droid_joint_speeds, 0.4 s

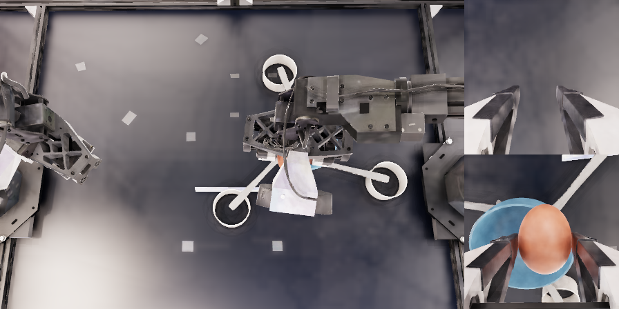R joints -5 5 10 0 77 -88, 32 -95 156, 0 -4 -100, 12 99 -4, 41. L joints 8 -28 45 0 70 136, 30 257 146, 0 -5 -100, 61 79 -4, 29. Camera -156 -9 810, 28 1 -96, 0 -100 -1

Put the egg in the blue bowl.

[-0.28, -0.02, 0.45, 0.01, -0.43, -0.27, 0.42, -0.01, 0.01, -0.01, 0.01, 0.01, -0.03, 0.51]
